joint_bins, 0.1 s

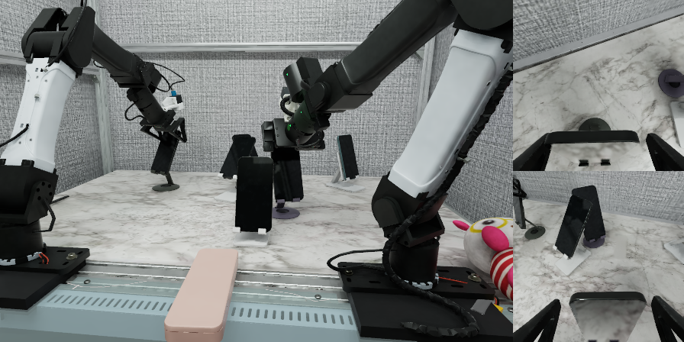R joints 37 68 35 3 15 10, 315 -118 167, 82 30 -49, 34 -94 -1, 92. L joints -2 117 100 -35 14 17, 533 242 158, 57 -27 -77, -41 -91 1, 95. Camera -438 -124 276, 97 10 -22, 10 -100 0

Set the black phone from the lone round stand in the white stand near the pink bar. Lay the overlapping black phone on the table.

128 128 128 128 128 128 228 128 128 126 130 128 127 228
